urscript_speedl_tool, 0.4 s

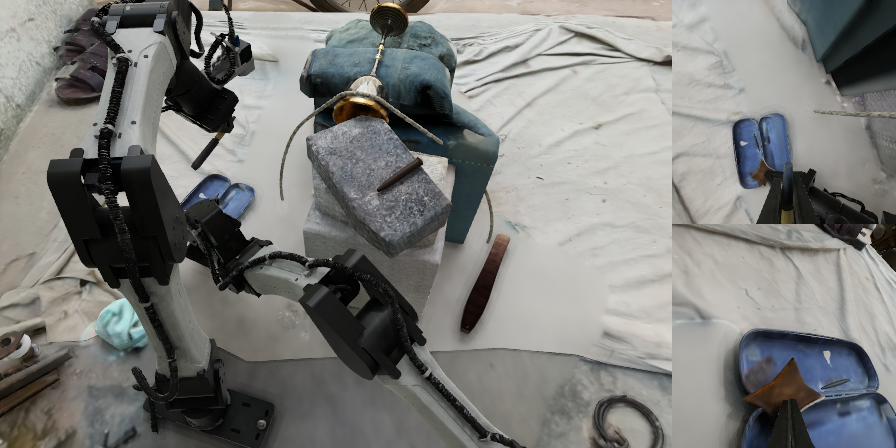R -272 752 522, -53 48 70, 53 -45 72, 0. L -188 546 582, 22 92 32, 82 0 -58, 9. Camera 782, 0 82 57, 100 1 0

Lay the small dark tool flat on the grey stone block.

speedl(in_tool([0.000, 0.015, -0.099, 0.02, 0.11, -0.04]), a=5) # right
rq_move(255) # right
speedl(in_tool([0.117, 0.206, -0.166, -0.12, 0.42, 0.20]), a=5) # left
rq_move(255) # left
